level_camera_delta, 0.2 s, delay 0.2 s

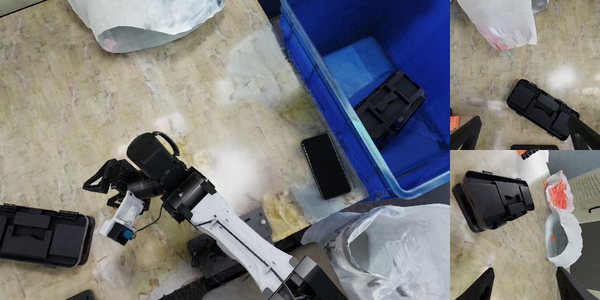R -253 696 97, -91 41 -12, -42 -83 37, 69. L -537 549 50, -20 89 42, 90 0 43, 95. Camera 858, 0 96 26, 100 0 0

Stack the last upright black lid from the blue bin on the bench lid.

R553508544478535496501 L500500500
